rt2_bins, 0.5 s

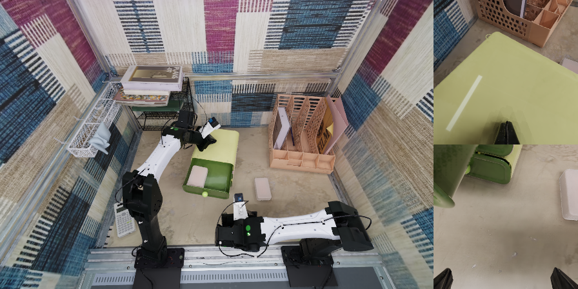R 137 -19 130, 70 7 -71, 8 -100 -2, 91. L 441 71 240, 33 -71 -62, -91 -41 -1, 0. Camera -115 54 906, 63 0 -78, -2 -100 -2

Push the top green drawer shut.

0 137 216 157 130 91 129 100 128 128 128 128 128 128 255
